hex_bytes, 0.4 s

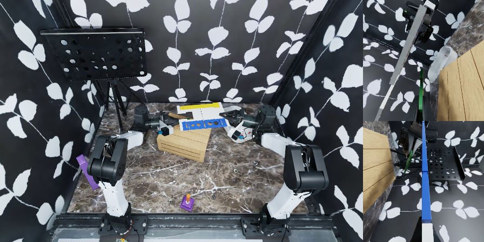R 196 610 530, -96 -1 29, 1 -100 1, 4. L -7 650 525, 99 3 15, 4 88 -48, 3. Camera 871, 1 78 63, 100 -1 0

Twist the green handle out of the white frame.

800800800800800800FFF7FF808802800800800FFF
